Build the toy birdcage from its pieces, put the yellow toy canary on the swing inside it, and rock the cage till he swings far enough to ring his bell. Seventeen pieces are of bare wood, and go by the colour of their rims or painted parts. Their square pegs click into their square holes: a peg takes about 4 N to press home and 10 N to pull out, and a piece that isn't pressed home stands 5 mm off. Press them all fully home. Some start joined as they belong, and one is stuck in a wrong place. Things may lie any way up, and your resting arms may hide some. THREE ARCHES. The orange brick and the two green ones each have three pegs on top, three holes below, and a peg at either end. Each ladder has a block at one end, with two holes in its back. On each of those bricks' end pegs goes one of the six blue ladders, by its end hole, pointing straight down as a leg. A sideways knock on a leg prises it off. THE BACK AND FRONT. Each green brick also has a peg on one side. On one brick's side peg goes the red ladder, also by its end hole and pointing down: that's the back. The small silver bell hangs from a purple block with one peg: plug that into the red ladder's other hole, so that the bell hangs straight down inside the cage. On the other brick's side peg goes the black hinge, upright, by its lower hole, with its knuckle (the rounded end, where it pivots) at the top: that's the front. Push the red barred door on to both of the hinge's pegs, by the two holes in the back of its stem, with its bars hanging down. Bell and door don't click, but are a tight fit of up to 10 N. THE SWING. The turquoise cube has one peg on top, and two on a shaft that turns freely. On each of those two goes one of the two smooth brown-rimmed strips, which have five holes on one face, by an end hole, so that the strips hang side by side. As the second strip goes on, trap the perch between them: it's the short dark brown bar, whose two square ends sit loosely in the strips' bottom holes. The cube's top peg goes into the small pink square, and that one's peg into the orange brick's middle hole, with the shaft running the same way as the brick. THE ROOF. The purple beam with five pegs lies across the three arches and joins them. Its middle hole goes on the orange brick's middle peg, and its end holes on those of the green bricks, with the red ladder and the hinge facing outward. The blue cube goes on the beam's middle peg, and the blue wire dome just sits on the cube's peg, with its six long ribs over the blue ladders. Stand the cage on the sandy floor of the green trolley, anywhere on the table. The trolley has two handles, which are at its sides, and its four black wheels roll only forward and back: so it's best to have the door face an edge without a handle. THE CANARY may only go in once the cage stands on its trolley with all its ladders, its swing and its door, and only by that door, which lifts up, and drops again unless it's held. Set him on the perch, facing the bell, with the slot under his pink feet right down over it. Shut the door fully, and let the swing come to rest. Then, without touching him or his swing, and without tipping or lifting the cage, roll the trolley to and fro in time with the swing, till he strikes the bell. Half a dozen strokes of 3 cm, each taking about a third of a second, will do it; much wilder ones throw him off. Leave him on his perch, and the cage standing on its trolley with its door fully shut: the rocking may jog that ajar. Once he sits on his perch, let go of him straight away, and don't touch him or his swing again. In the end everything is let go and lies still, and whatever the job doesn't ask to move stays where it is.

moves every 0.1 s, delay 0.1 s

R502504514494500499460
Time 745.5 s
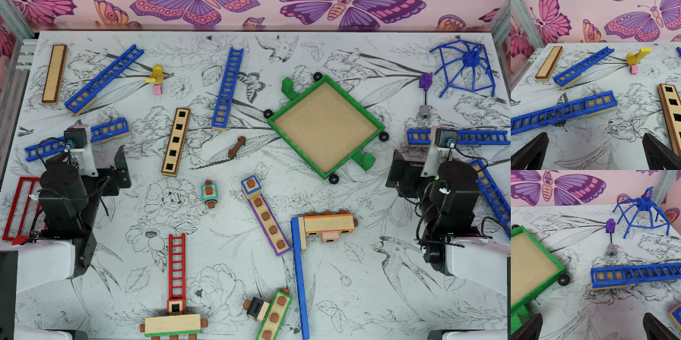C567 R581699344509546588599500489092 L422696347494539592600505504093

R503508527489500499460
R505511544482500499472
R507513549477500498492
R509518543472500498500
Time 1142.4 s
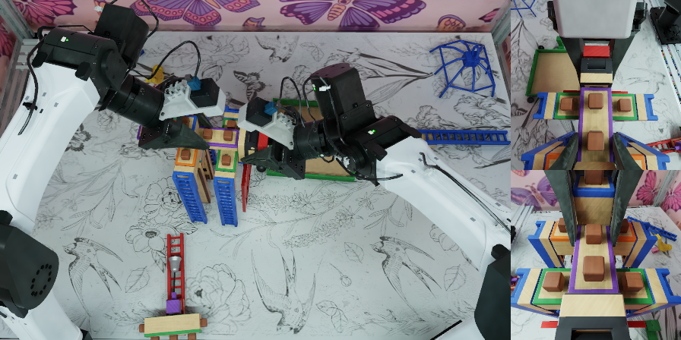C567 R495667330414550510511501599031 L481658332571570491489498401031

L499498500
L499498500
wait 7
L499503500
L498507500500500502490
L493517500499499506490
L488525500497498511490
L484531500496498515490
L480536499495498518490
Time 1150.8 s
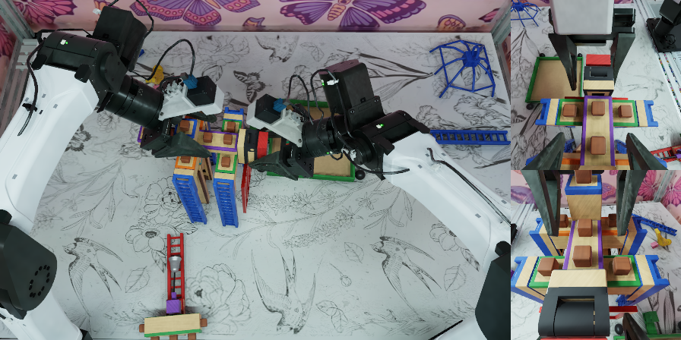C567 R499668331415552509512503599054 L482657331576564490489497401060

R518474492503498502500 L510465500500501480500
R515476492503498502500 L509467501501501482500
R510481492502498501500 L507474501501501486500
R508483492 L505477501502501488500
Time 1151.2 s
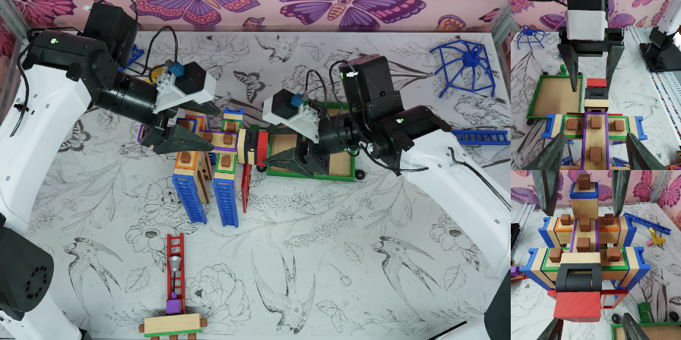C567 R504664331415551509512502599054 L484650331585552489489496401060

R508484493 L504479502502501489500
R509483494 L504479502502500489500
R509483494502499501500 L503479502502500489500
R509482493503498502500 L503479501502500490500
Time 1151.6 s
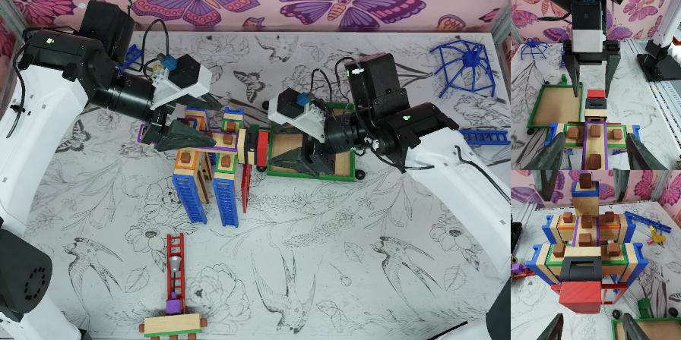C567 R506663330415552508512503599054 L485646331589545489489497401060

R508481493503498502500 L503482501501501490500
R507482493503498502500 L502487501500501492500
R504484494502498501500 L502491502500501493500
R503485494 L501493502501501495500
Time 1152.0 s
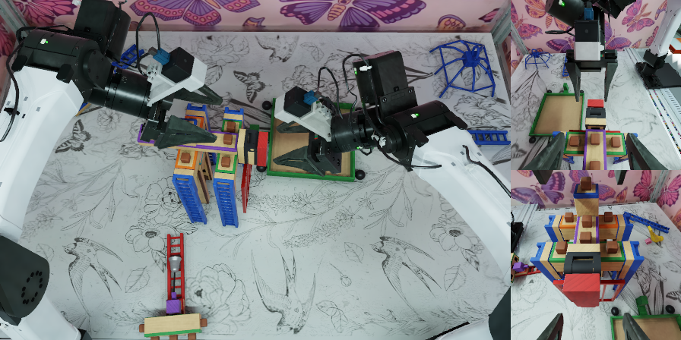C567 R508662330415552508511503599054 L486642331591539489489498401060

R502486494 L501494502501500496500
R502488494 L501495502501500497500
R502489494 L500495502501500497500
R502489496 L500496501
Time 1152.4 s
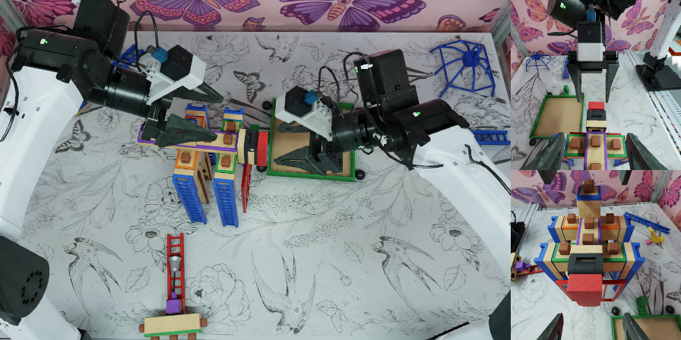C567 R508661330415552508511502599054 L486641331592538489489498401060

R501491497 L500498501
R500495499
hold
hold
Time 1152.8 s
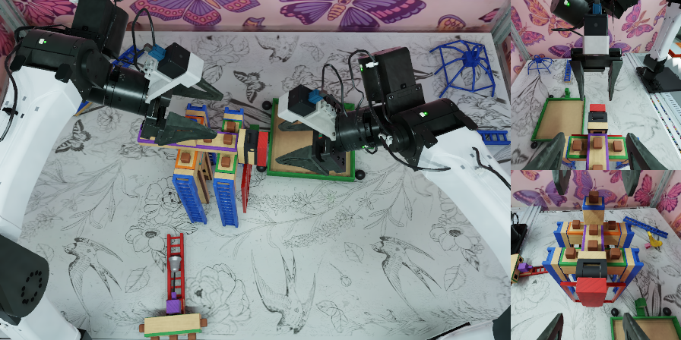C567 R509658329414551508510501600054 L486640331593536489489499401060

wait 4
R499491499503499500500 L493491503505498500500
R498482497507496499500 L486483507509496500500
R491466492513492498500 L472478515514491501500
R485456487518490497500 L462477522518488502500
R472455478523484493500 L453486528513485502500
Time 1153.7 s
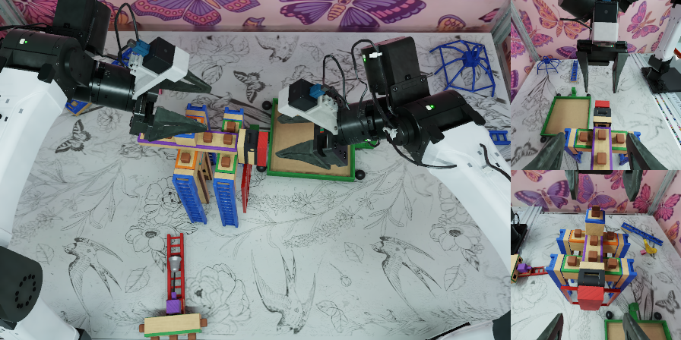C567 R507650329413549509506493600054 L481637334594535497495504400060

R465460472526481490500 L450498531506484503500
R457481471527476484500 L452509530498485502500
R451506473525474479500 L455516528493486501500
R450537474521472474500 L462519523490489499500
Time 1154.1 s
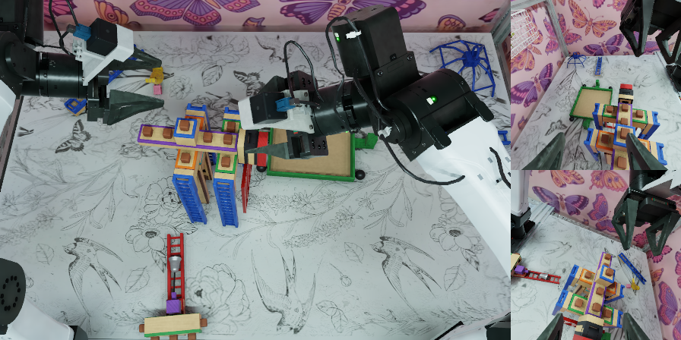C567 R493631319414551504482462591054 L465634342592535516513510401060

R453552473520472471500 L467520521488490498500
R461558470519471472500 L481515514490494498500
R466557468519471473500 L492509508493498499500
R473561467518471474500 L499505505496500499500
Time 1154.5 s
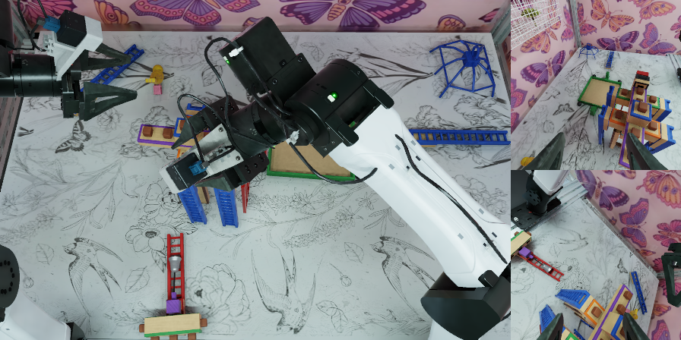C567 R474640309428568490446452569054 L454638347591536523524502403060

R476564466517471475500 L500505505497501499500
R482569467514471475500 L501506505
R485571468513472475500 L502506505
R490574471510474475500 L501505504
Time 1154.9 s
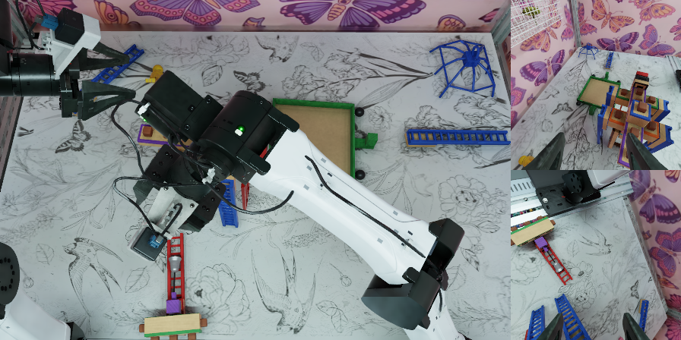C567 R463655297447583482419457540054 L454638347591535522524500403060

R495576472508475475500 L500502502
R500577475506478475500
R504578477505480475500
R510577477503481475500
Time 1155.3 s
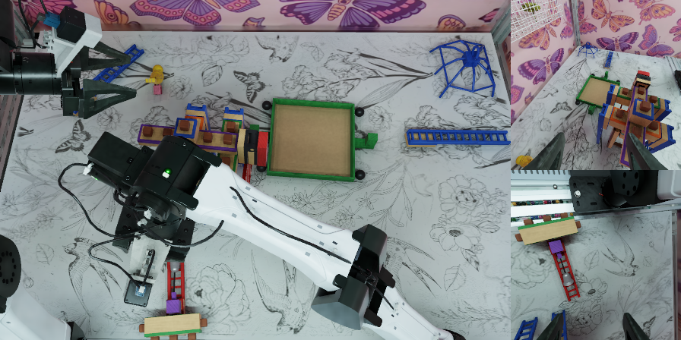C567 R457675288469592477405471515054 L454639348591536522524498403060

R513575476503481476500
R518565478501484478500
R522555481501488480500
R522539488500492484500
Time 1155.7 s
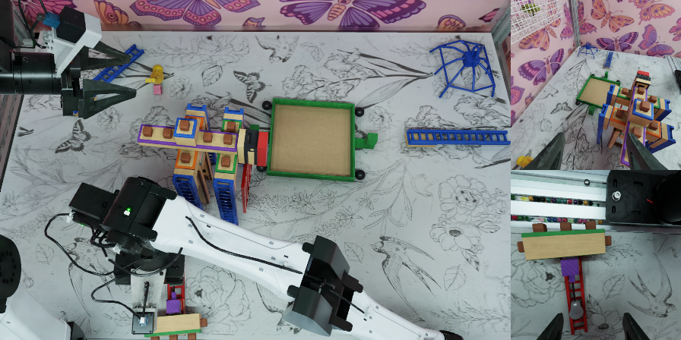C567 R457694280489596475401488498054 L454639348591535522524499403060

R518528495501496488500
R512518499501497492500
R511516500501498492500
R511514499501498493500
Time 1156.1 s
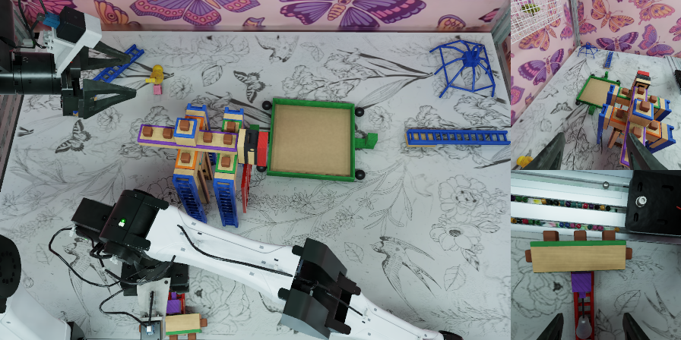C567 R460699278496596474400494494054 L454639348591535522524499403060

R511514499501499493500
R510514499501499493500
R507510499501499495500
R504506498500499496500
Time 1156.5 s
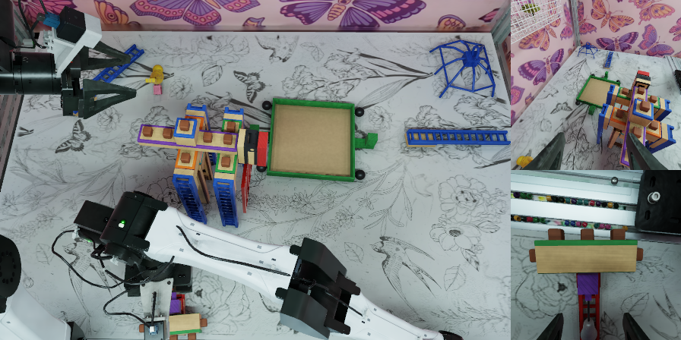C567 R461701279499597475400498493054 L454639348591535522524499403060

R503503497
R502500498
R501497499
R500496500
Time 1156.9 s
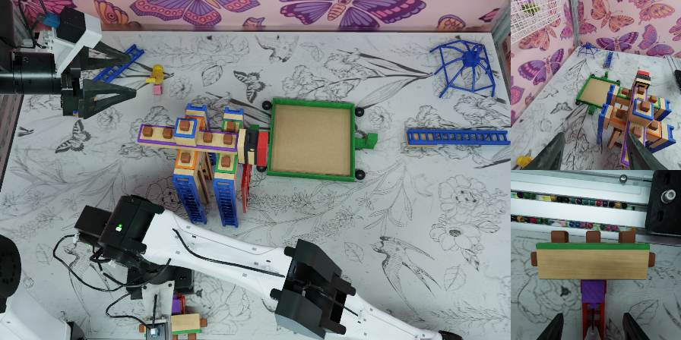C567 R462703278504597474400502492054 L454639348591535522524499403060

R499496501
R498496501
R498496501
R499497501
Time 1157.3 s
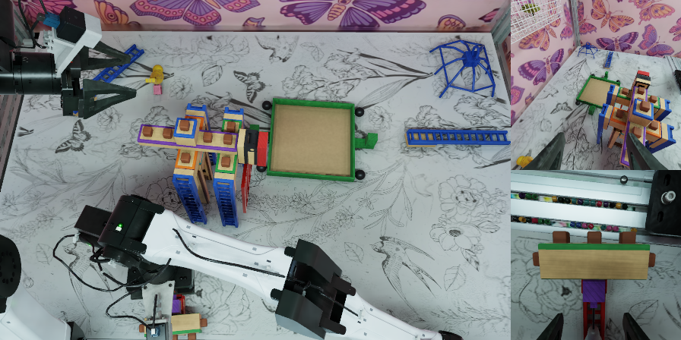C567 R462703278503597474400501492054 L454639348591535522524499403060

hold
hold
hold
R503504499
R503507498500501500500
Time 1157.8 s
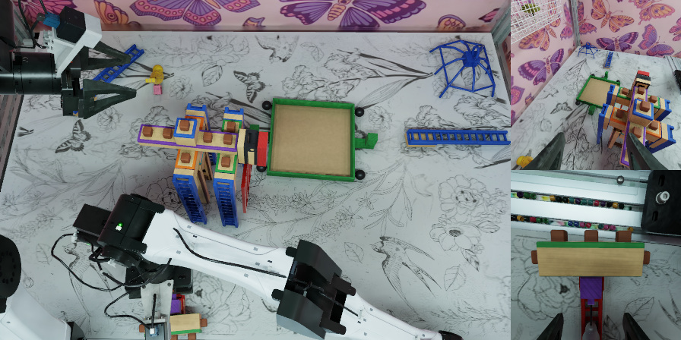C567 R462702278503597475400501492054 L454639348591535522524499403060

R502508497
R494501499501501505500
R488494500502501508500
R487493500503501508500
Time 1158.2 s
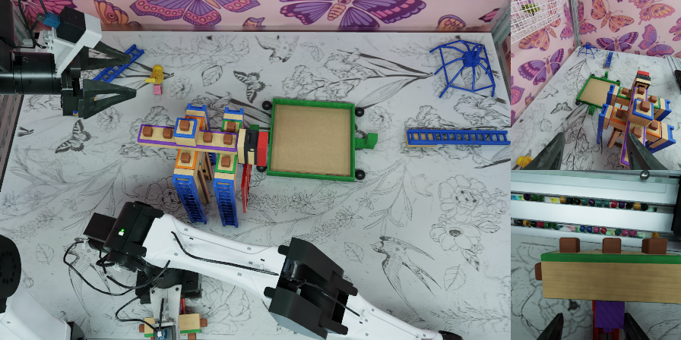C567 R466709277509596472401507492054 L454639348591535522524499403060

R489496498502501507500
R490498497502501506500
R490499497502501506500
R490498497502501507500
